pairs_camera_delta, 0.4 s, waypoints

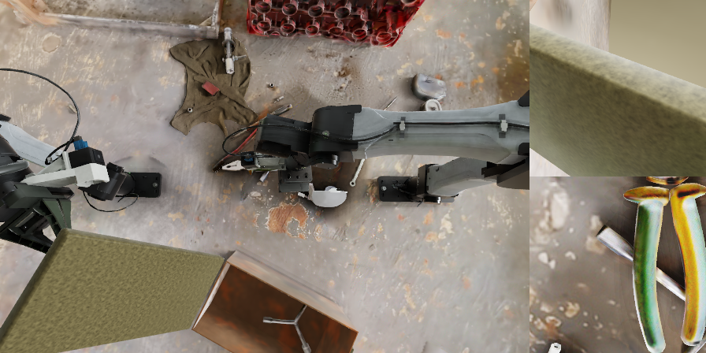R 46 -23 612, -21 17 96, -7 -98 16, 89. L -263 97 332, 68 73 -7, 2 -12 -99, 0. Camera 715, -2 -16 -99

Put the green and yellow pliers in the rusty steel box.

R: position x=+0 y=-36 z=+26 rotation rx=+0.0 ry=-0.1 rz=-4.6 grip=+1 | L: position x=+0 y=+0 z=+0 rotation rx=+0.0 ry=+0.0 rz=+0.2
